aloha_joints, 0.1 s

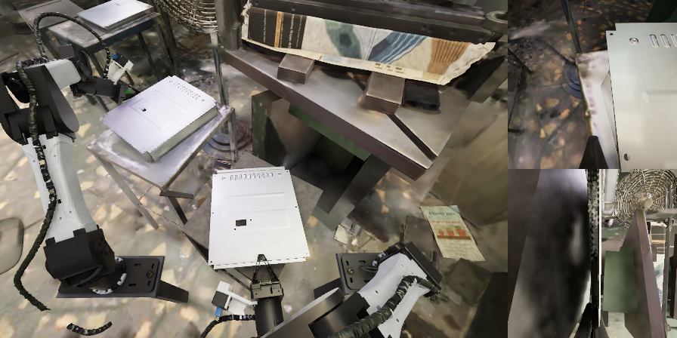R joints 117 147 74 -87 68 72, 31 -26 6, 99 9 -12, 12 1 99, 2. L joints 21 151 129 -37 43 48, 601 410 45, 58 -52 -63, -65 -76 3, 0. Camera -84 -2 561, 56 -1 -83, -1 -100 1
[0.360, 2.641, 2.244, -0.651, 0.757, 0.836, 0.00, 2.041, 2.570, 1.292, -1.526, 1.178, 1.256, 0.02]

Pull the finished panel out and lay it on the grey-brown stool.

[0.356, 2.617, 2.206, -0.628, 0.754, 0.836, 0.00, 2.036, 2.526, 1.261, -1.441, 1.166, 1.161, 0.24]
